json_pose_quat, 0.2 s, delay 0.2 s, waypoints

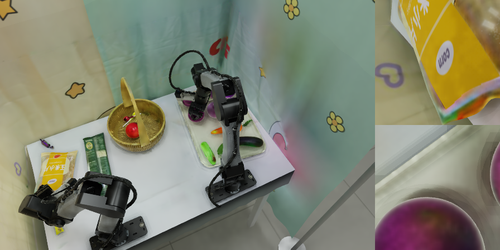R 373 -261 55, 14 11 -98, 73 -68 3, 86. L 238 418 81, 82 16 -55, -50 -26 -83, 60. Camera -417 143 1164, 54 -24 -81, -42 -91 -1
{"right": {"position": [0.373, -0.261, 0.055], "rotation": [0.022, -0.913, -0.398, -0.086], "gripper": 0.086}, "left": {"position": [0.238, 0.418, 0.081], "rotation": [0.340, -0.722, 0.503, -0.333], "gripper": 0.060}}

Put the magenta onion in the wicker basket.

{"right": {"position": [0.371, -0.254, 0.043], "rotation": [0.028, -0.913, -0.398, -0.082], "gripper": 0.087}, "left": {"position": [0.239, 0.418, 0.082], "rotation": [0.340, -0.722, 0.502, -0.334]}}
